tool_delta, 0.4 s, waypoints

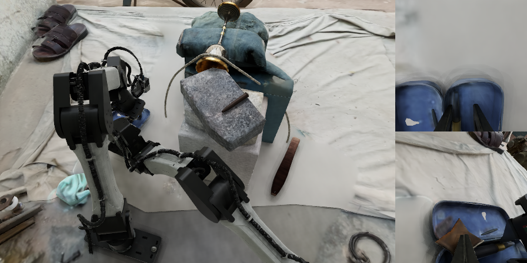R -278 747 527, -56 42 72, 55 -46 70, 0. L -220 762 600, 13 97 22, 89 -2 -46, 25. Camera 782, 0 82 57, 100 1 0

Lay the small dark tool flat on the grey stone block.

R495498500502497500500 L501500500500500500495
